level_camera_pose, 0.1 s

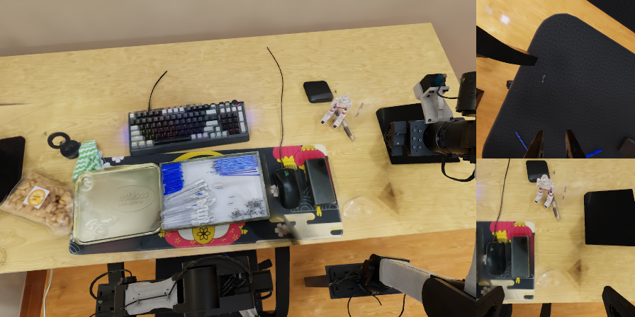R 361 577 295, -3 88 47, 100 -1 7, 95. L -10 1059 -50, 5 95 -30, -84 -12 -52, 22. Camera 1214, -1 92 39, 100 1 0
R590644324497588547600499507095 L498765238505595470416488448022

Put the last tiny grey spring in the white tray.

L499774234512592463410494457023
